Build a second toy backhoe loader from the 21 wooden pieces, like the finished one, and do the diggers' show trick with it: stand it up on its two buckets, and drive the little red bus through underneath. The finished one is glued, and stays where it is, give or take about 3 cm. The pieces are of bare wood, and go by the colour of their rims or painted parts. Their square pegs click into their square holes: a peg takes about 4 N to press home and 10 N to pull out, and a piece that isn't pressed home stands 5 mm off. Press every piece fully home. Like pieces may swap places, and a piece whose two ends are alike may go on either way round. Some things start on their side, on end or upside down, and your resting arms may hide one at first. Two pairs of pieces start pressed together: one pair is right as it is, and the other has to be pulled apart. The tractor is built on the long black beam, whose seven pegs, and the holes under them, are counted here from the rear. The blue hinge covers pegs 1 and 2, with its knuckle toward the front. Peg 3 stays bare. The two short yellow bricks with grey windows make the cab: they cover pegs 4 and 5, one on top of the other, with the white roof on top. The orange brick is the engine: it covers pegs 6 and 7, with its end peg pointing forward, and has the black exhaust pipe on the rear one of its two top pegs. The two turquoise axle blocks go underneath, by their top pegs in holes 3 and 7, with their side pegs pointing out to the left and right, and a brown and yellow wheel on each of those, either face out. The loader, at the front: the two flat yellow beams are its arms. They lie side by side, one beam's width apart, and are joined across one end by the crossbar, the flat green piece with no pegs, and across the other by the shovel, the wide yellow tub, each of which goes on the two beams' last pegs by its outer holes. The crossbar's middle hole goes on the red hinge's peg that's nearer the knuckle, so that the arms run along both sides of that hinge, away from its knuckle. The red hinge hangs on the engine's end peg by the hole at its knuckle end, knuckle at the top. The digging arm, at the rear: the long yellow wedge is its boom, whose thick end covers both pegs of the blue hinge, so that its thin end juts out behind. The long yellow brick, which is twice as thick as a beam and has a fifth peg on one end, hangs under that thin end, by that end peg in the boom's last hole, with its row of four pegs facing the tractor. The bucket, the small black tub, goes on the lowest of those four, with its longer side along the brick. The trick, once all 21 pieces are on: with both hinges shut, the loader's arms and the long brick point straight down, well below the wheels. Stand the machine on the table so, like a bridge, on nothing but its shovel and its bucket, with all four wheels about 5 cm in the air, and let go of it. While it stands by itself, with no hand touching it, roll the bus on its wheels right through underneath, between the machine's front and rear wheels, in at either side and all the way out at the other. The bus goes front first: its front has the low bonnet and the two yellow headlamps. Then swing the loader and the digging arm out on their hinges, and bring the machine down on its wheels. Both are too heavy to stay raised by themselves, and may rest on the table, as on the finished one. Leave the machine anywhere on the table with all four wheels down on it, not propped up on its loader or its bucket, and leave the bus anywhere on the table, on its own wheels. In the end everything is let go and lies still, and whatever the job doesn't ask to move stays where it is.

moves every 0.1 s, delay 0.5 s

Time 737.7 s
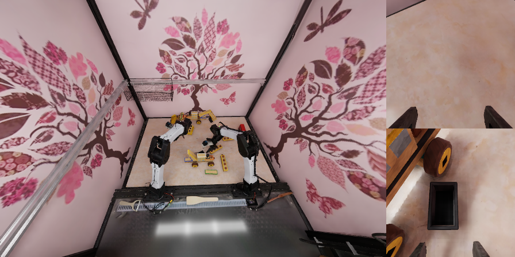C551 R523708358443576470451498587045 L455687385439570538552499586065

R500495498 L501504501
R500496499 L501504501
R500497499 L501504501
R499497500 L501503501
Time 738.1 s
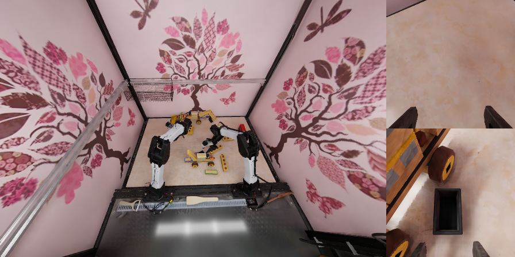C551 R522706357442574468451499587045 L455687385439570538552499586065

R500497500
R500497500
R500497500
R500497500
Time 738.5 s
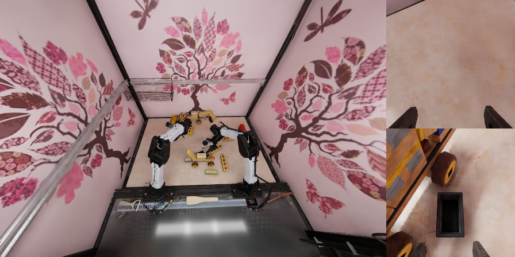C551 R522705356441574467451500587045 L455688385439570538552499586065

R500497500
R499497500
R499497501
R499497501
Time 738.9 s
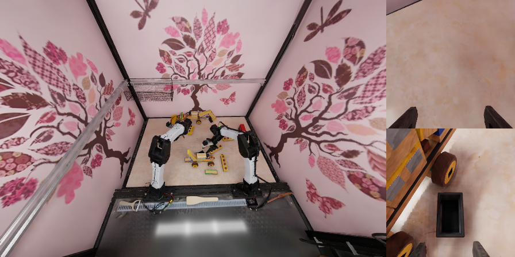C551 R522705356441574467451500587045 L455688385439570537552499586065

R499498501
hold
hold
R495502499
R491506497
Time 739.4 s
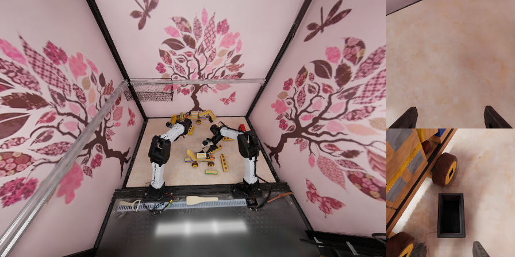C551 R522704356441574466451500587045 L455688385439570537552499586065

R486512495501500501500
R484518493
R486520493
R488519495
R491516498
R494516498
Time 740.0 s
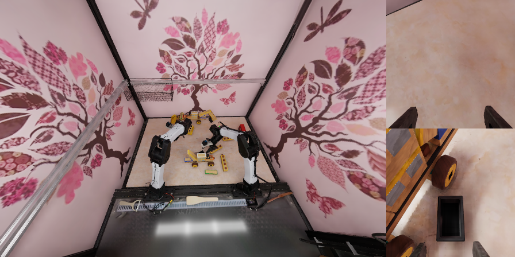C551 R520705355441574466450500587045 L455688385439570537552499586065

R497514499
R498512499
R500511499
R500511498
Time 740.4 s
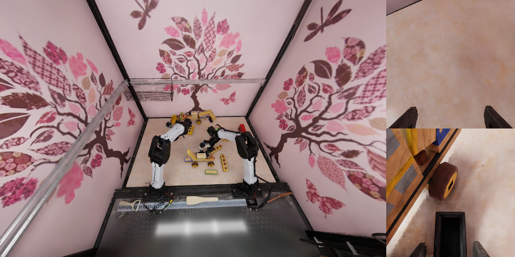C551 R516708353441573467450499587045 L455688385439570537552499586065

R500511497
R501511498
R501511497
R501512497
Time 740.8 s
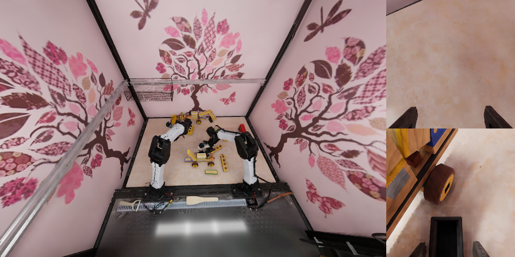C551 R515709353440573468451498587045 L455688385439570537552499586065

R501512497
R501511497
R501512497
R501512497
R501512497
R501511497
R501512497
R501511497
R501510498
R501510497
R501510497
R501510497
R501510497
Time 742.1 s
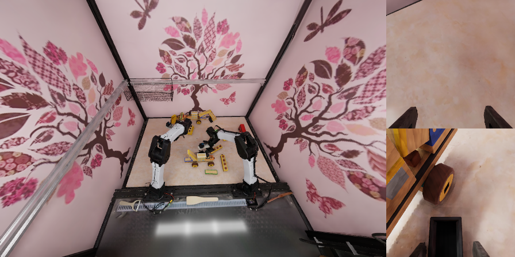C551 R514709353440573468451498587045 L455688385439570537552499586065

R501510497
R501509498
R501507499
R501506499
R501504499
R501504500
R500504500
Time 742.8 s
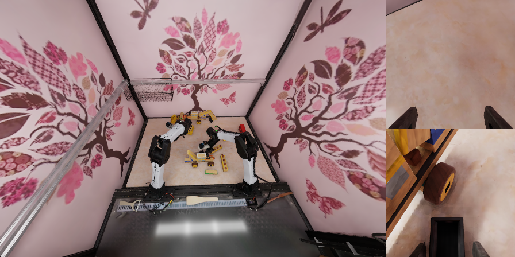C551 R515710352440573468451498587045 L455688385439570537552499586065

R500503500
R500503500
R500503500
R500503500
R500503500
R500503500
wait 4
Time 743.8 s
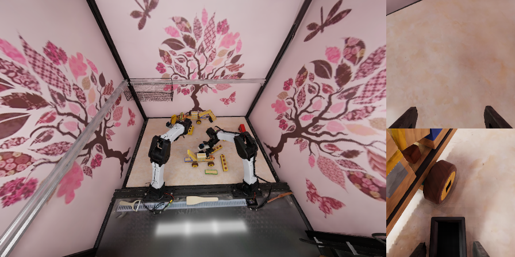C551 R515711352441573467451499587045 L455688385439570537552499586065

hold
hold
R500499501500500500460
R500499501500501501460
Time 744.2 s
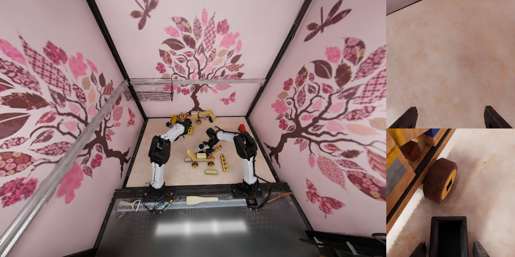C551 R515711352441573467451500587045 L455688385439570537552499586065

R500499501500501500470
R500499500500500500470
R501499500500500500470
hold
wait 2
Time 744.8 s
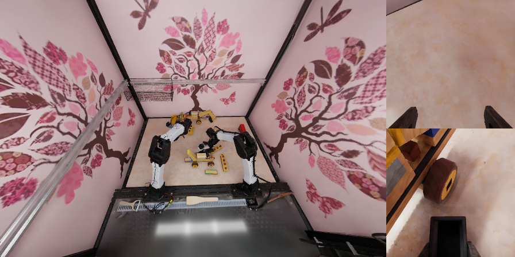C551 R515711352441573467451500587031 L455688385439570537552499586065

hold
L505494498500504500500
L511487497499508500500
L521472495498515501500
L527458493497520502500
L536443491497527503500
L541436488496532505500
L545441482494537507500
L546448479493539510500
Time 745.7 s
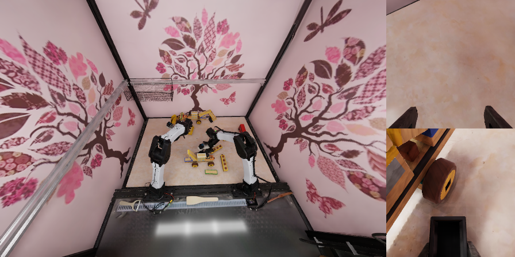C551 R515711352441573467451500587031 L457688385440570539555501584065

L546457476493541512500
L547460475494542513500
L547464472496544514500
L548466471499544513500
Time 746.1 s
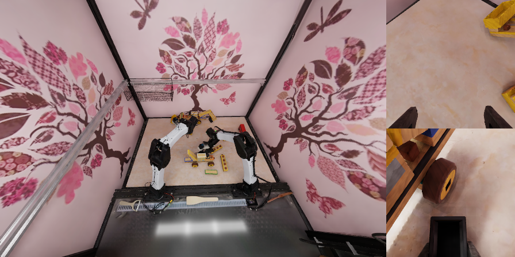C551 R515711352441573467451500587031 L472671383452569554578505563065

L547471469501545513500
L547478467503545514500
L546487465505545516500
L547490464507546515500
